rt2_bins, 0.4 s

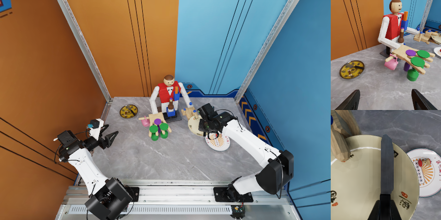R 321 -178 193, 47 -7 -88, -21 -98 -4, 13. L 249 340 284, 80 -55 -24, -57 -82 -1, 71. Camera -123 55 885, 64 1 -77, 0 -100 -1

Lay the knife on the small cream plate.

0 128 128 128 128 128 129 178 128 128 128 128 128 128 63
